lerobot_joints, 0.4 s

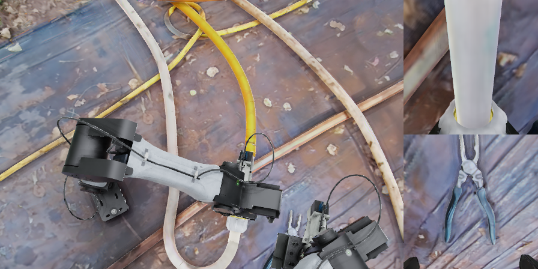R joints 2 103 88 -76 0 -46, 328 -182 137, -2 0 -100, 74 -67 -1, 89. L joints -39 102 65 -42 -3 -89, 283 -20 50, 19 -8 -98, 75 -63 20, 46. Camera 150 -75 1003, 13 25 -96, 89 -45 0
{"right_j1.pos": 2.1, "right_j2.pos": 103.3, "right_j3.pos": 87.9, "right_j4.pos": -75.6, "right_j5.pos": 0.0, "right_j6.pos": -45.6, "right_grip.pos": 97, "left_j1.pos": -38.6, "left_j2.pos": 102.3, "left_j3.pos": 65.4, "left_j4.pos": -42.0, "left_j5.pos": -2.8, "left_j6.pos": -88.5, "left_grip.pos": 50}

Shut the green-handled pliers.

{"right_j1.pos": 2.1, "right_j2.pos": 103.3, "right_j3.pos": 87.9, "right_j4.pos": -75.6, "right_j5.pos": 0.0, "right_j6.pos": -45.6, "right_grip.pos": 97, "left_j1.pos": -39.3, "left_j2.pos": 103.9, "left_j3.pos": 64.1, "left_j4.pos": -42.2, "left_j5.pos": -5.4, "left_j6.pos": -89.3, "left_grip.pos": 0}
